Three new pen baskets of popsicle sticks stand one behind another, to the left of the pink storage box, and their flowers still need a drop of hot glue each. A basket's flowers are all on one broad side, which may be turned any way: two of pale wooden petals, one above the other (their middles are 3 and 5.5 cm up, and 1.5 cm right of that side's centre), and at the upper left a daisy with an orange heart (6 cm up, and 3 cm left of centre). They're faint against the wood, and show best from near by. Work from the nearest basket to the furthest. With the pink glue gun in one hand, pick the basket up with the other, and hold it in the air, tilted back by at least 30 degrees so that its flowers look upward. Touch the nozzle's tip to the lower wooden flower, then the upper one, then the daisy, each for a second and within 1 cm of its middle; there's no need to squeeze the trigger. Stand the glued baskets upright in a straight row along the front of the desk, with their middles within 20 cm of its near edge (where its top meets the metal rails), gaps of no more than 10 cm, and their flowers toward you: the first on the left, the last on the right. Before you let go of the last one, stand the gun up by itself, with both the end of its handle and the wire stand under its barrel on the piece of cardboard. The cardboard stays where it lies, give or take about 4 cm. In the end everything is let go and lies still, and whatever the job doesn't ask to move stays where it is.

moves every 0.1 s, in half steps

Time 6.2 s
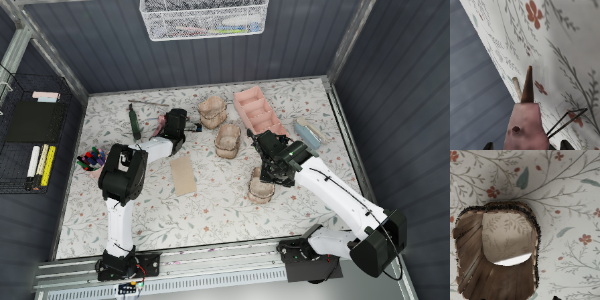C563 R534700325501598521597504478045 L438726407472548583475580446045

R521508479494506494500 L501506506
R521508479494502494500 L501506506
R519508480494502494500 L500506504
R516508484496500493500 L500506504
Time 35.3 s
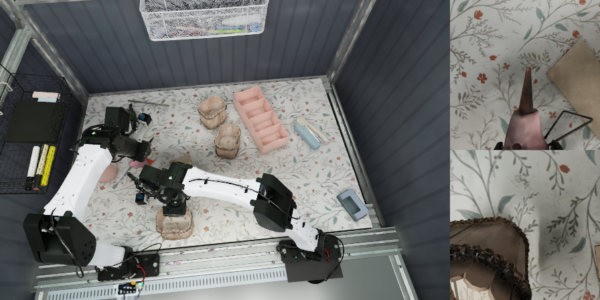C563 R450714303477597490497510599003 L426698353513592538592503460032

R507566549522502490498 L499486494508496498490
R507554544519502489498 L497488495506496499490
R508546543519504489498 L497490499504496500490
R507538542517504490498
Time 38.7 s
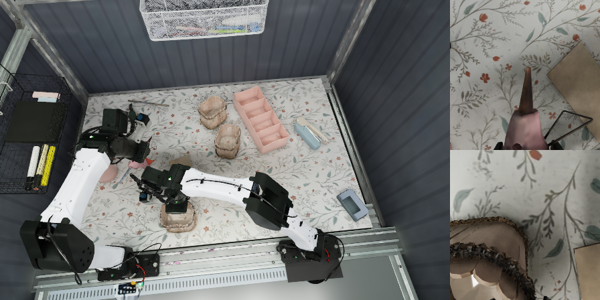C563 R451721309481598499498500600032 L426696352513590541593504463032

R509438500
R507416501
R522406520499502503500
R542406538500506500500
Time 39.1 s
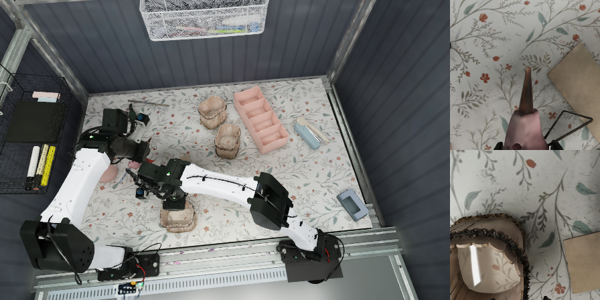C563 R451714310480598500498500600032 L426696352513590541593504463032

R576428574499512498500
R597440599500516500500
R609448613499518503500
R611456612499516503500
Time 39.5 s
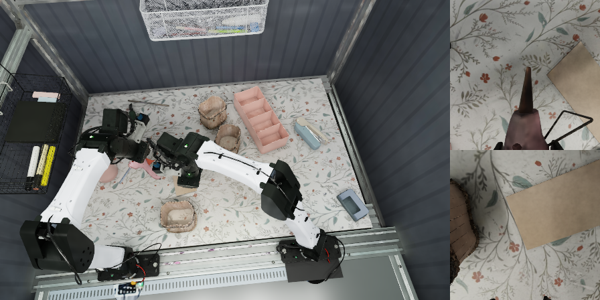C563 R465707329483599501512501599032 L426696352513590541593504463032

R603462607500514504500
R600466602500512504500
R595466596500510504500
R592464595500510504500
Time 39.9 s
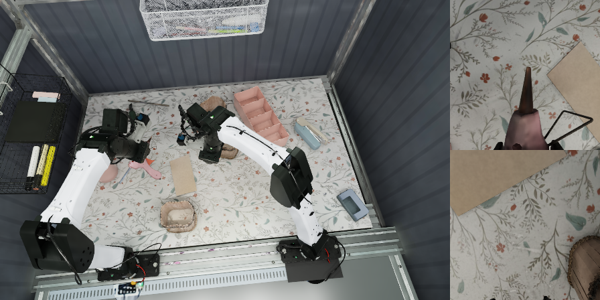C563 R482706349484599503525501597032 L426696352513590541593504463032

R575462582503508505500
R561468572503504505500
R544486546498500501500
R530496529496498500500
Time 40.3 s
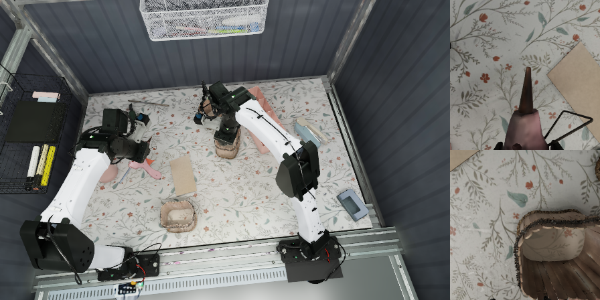C563 R493702363482598507532499595032 L426696352513590541593504463032

R515498510494496501500
R505494497497494502500
R499492494497494502500
R496492493
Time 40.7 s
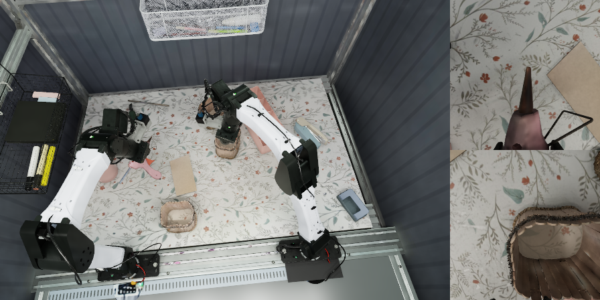C563 R494702363482598506531500595032 L426696352513590541593504463032

R497492495
R497492495
R497494495
R498498497
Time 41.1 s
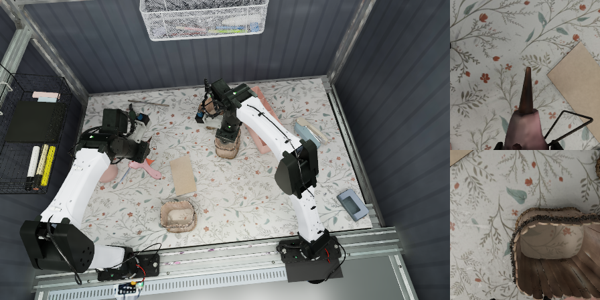C563 R494701363482598505530501595032 L426696352513590541593504463032

hold
hold
hold
hold
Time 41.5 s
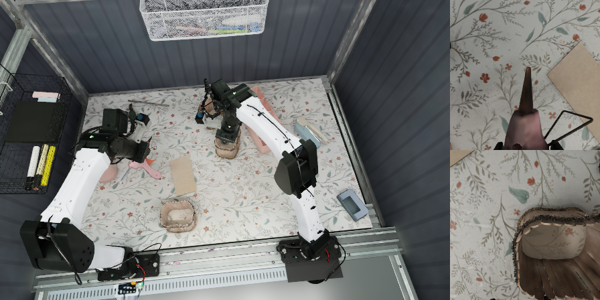C563 R494701363482598504529501596032 L426696352513590541593504463032

hold
R497524499501498502512
R495548498501496502512
R489576497500496500507
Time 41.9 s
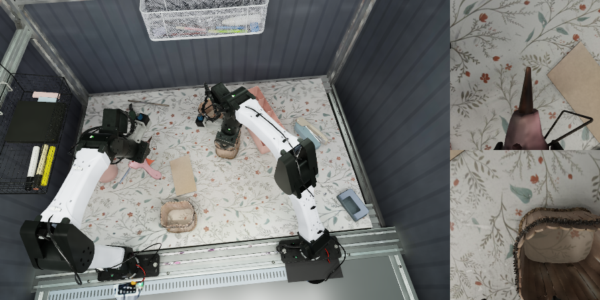C563 R494705362482598502529503596043 L426696352513590541593504463032

R485578502505496502500
R479564512510498506500
R477556513510498506500
R477536515511498508500
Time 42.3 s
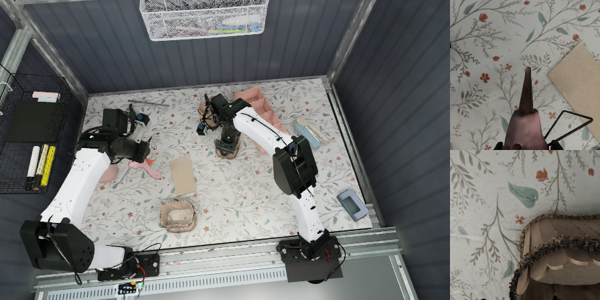C563 R493719362483599501528504596044 L426696352513590541593504463032

R479530512509498504500
R486522508506500503500
R492518502
R496514497
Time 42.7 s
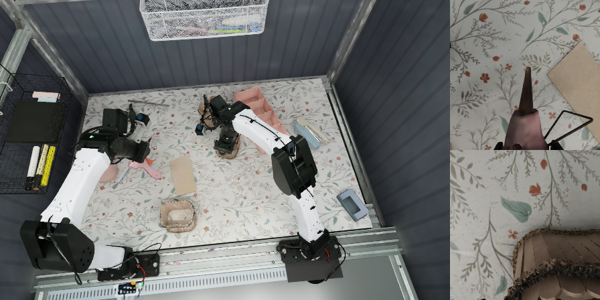C563 R492720364481598504527501596044 L426696352513590541593504463032

R498512497
R498510497
R499510494
R500508496
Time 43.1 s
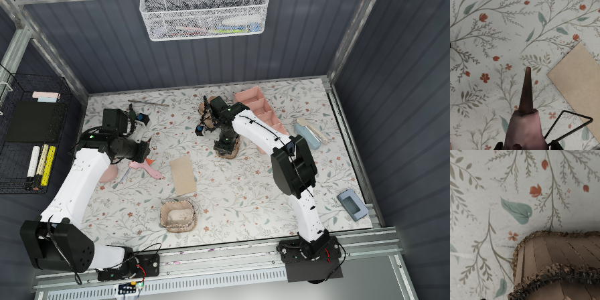C563 R491722363481598504527501596044 L426696352513590541593504463032

R500504496
hold
hold
hold
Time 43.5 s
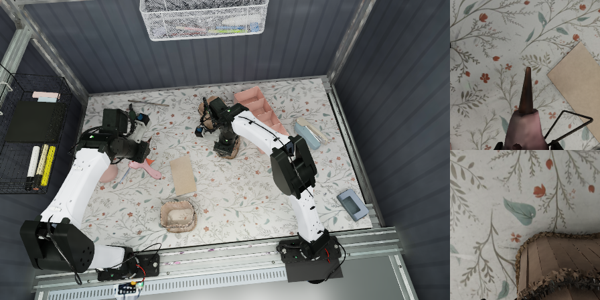C563 R491722363481598504527501596044 L426696352513590541593504463032

hold
hold
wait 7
R500498500500498500460
R500498500500498500460
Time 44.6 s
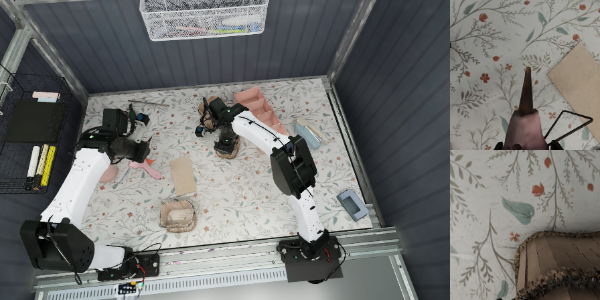C563 R491722363481598504528501596014 L426696352513590541593504463032

R500498500500498500477
hold
hold
hold
R502468499498504501496 L526496490502506499490
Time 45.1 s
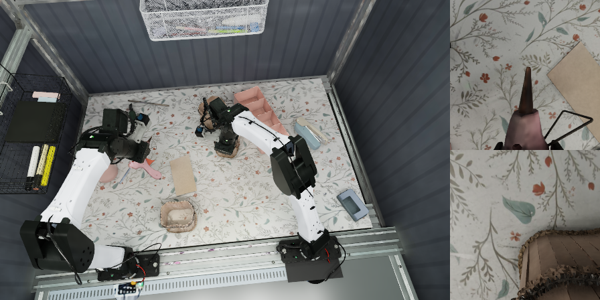C563 R492722363482598504528501596005 L426696352513590541593504462032

R503440498497508502496 L553492480502512499490
R515416489487538505496 L591484463503522498490
R525408479475566509496 L616472449505528497490
R539414462462590510496 L631466439507532496490
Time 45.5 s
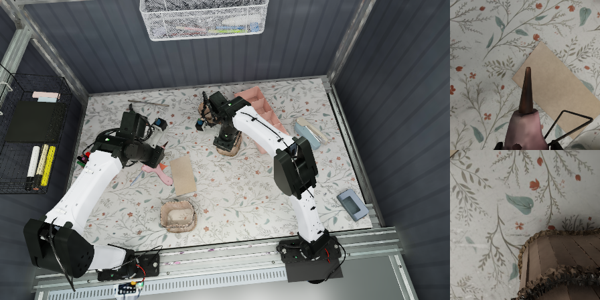C563 R493713361481598501542507590005 L442696347520590538586503448032

R546412456455604509496 L633466435509532495490
R546416459454612507496 L635478434509530495490
R540422457451616507496 L634488437509528495490
R534438458450616505496 L632496445508524493490
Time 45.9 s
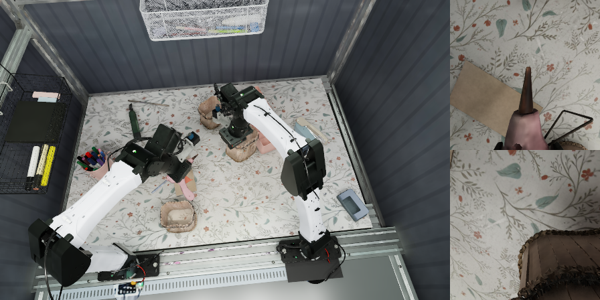C563 R500703356478597492580523555005 L466695334530590533571502430032

R530450463449616503496 L630502455510522492490
R526468472448616501497 L615508468510516492490
R521478477447616500496 L603510479509512491490
R518496483446616498497 L577498491510506490490
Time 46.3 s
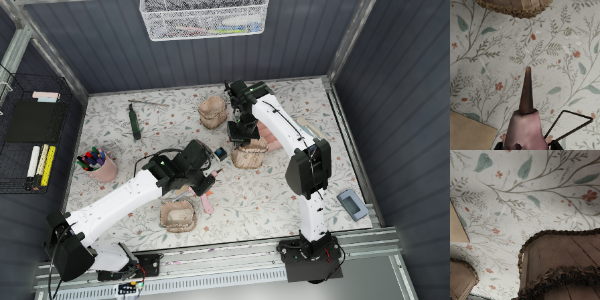C563 R503700354472595484596529506005 L482698325535589528561501421032

R515510482445614496497 L560492501510502490490
R513522486444612494497 L537486509510498492490
R508524493446610494497 L524482514510496492490
R503520501453598494497 L516480516508494493490
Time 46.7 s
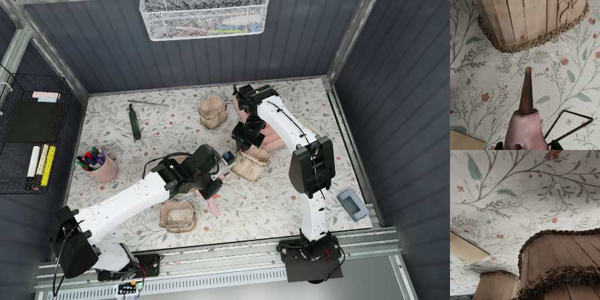C563 R507705351467591475585518450005 L488700323536589528558501419032

R502516503458586494497 L514478517510494492490
R500512504466568496497 L513478516508496493490
R499512503471554498497 L513478516508496493490
R499510498479536500497 L512480514508496493490
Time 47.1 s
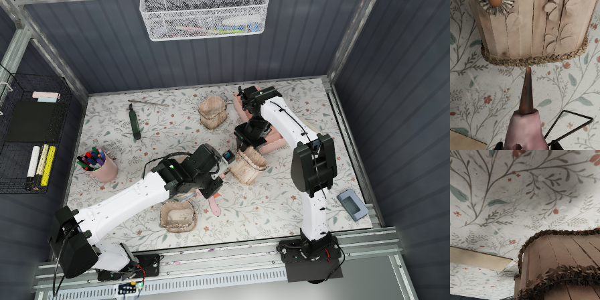C563 R507708352460588474561504421005 L489699324537588530560502420032

R499506498485524502497 L510482510506498494490
R499502498489514501497 L507490505
R500498500492510502497 L501494502
R502500499494508501497
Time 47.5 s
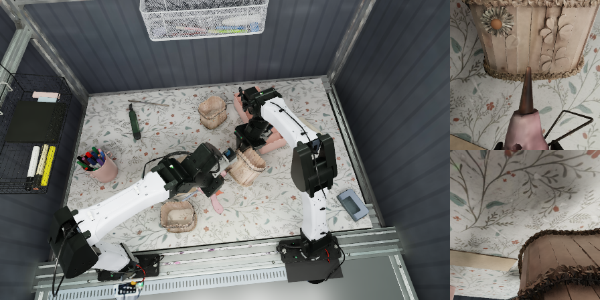C563 R507708352459587473557501418005 L490697325538587532560503420032

R502500499494508501497
R502500499494506501497
hold
hold
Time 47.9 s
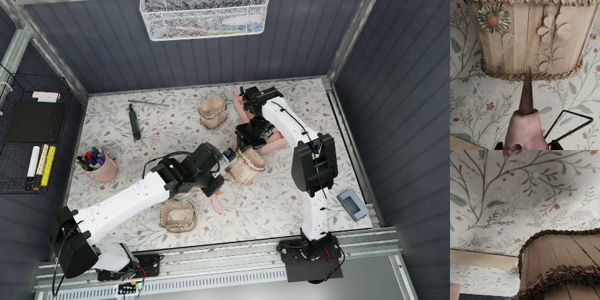C563 R507708352458587473554501416005 L490697325538587532560503420032

R500502496
R501502497
R501502497
hold
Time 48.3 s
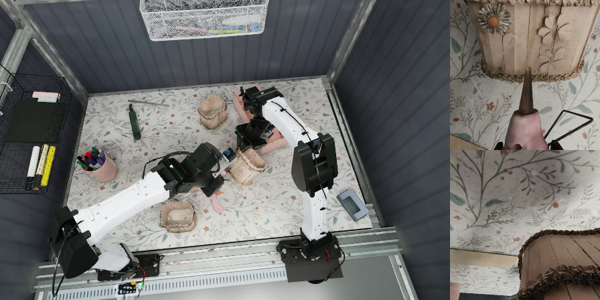C563 R507708352457586473554500416005 L490697325538587532560503420032

hold
hold
hold
hold
hold
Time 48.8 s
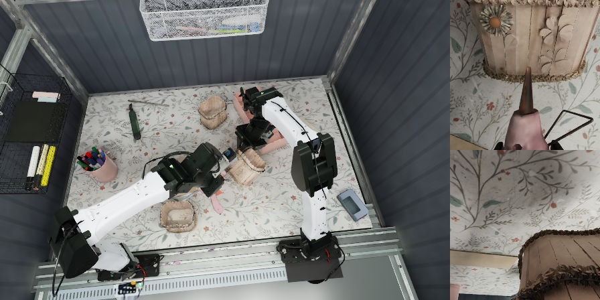C563 R507708352458586472554499416005 L490697325538587532560503420032

hold
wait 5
L488508486492494511490
L475518475484488520490
L480518468481486527490
